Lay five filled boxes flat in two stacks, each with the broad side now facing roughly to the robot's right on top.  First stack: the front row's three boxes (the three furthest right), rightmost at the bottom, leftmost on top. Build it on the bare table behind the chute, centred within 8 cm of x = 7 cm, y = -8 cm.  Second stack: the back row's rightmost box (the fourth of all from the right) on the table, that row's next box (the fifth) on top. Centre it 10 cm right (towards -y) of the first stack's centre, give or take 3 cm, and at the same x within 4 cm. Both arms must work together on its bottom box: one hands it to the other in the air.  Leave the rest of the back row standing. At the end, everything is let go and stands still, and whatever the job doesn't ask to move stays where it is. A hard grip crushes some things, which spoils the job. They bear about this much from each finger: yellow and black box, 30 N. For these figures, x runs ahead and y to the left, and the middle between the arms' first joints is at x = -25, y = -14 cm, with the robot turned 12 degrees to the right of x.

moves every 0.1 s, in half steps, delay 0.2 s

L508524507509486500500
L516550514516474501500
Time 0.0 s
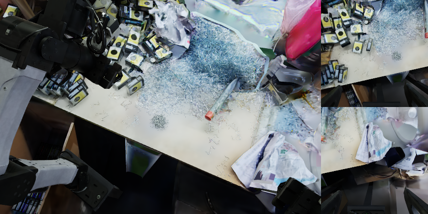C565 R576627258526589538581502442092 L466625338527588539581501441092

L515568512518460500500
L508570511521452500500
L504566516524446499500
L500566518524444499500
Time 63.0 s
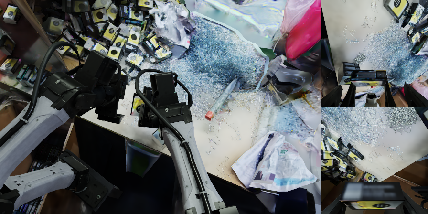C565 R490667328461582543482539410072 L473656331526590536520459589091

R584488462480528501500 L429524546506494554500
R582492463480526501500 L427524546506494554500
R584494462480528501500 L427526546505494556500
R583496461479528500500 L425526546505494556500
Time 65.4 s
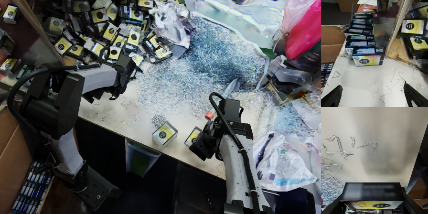C565 R534689307476595520440502420072 L428684364419547536538495592091

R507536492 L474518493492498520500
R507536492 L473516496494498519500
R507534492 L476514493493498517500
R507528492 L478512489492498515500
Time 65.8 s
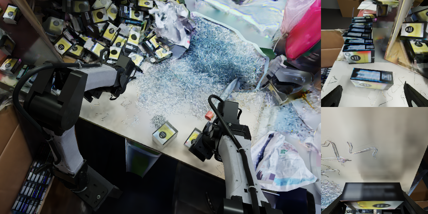C565 R534692307476595520440502420072 L426684365417542536538496592091

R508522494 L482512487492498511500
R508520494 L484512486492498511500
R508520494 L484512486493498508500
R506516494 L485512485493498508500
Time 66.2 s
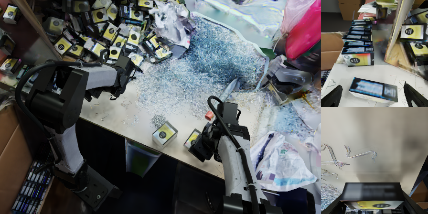C565 R534693306476595519440501420072 L425684365416540536538497593091

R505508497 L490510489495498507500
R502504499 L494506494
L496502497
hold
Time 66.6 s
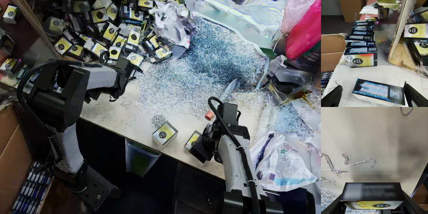C565 R535695306477596517440500420072 L424686364414538534537501593091

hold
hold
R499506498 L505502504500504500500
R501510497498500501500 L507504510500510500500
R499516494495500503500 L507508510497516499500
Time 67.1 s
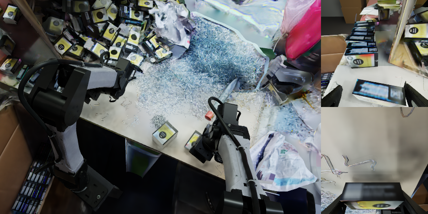C565 R535696306477596518440500420072 L424686364414537534537501593091

R498520492492500502500 L508506507494520501500
R497514495495500503520 L506502503492522502500
R498504496498500501520 L507498505492522502500
R498504496498500501511 L506500503491520500500
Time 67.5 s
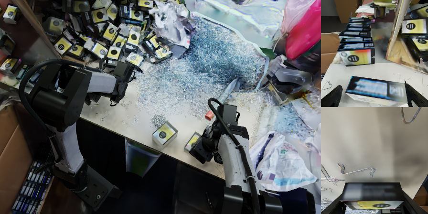C565 R535698305476596515440498420081 L424690365417537541544498590091

R499500498 L506504503491520500500
L507502505493514499495
L507498505493510499495
L509492509496506497493
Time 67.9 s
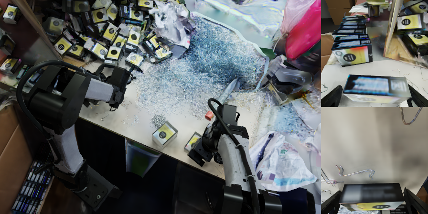C565 R535698305476596515440498420091 L424693365419536547551501586089

L509492509500506496493
L507492510502504495493
L508492507502504495493
L508492507502504495493
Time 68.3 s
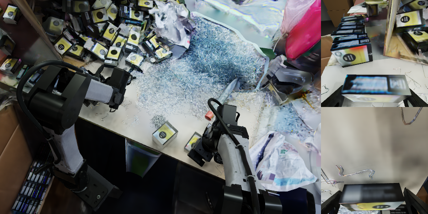C565 R535698305476596515440498420091 L424693365419536547552503586079

L506490508502504495493
L506490506502502495493
L503492505503502496493
L501494502502500499493
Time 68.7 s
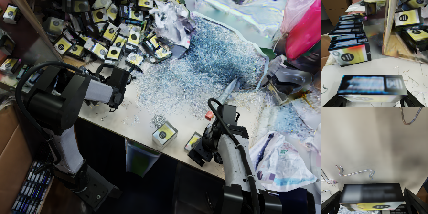C565 R535698305476596515440498420091 L425692365421538548553503585069

L500496500501500502493
L500498500501500502495
L500498500501500502495
R502470508508500498500 L501488497501498502506
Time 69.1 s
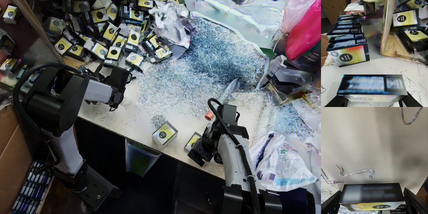C565 R535698305476596515440498420091 L425692366422539549553502585067

R501442515519500497500 L503480496
R504420520525500496500 L506474499
R527384504522500495500 L518448500508500498500
R551364482516500496500 L527426499508498498500
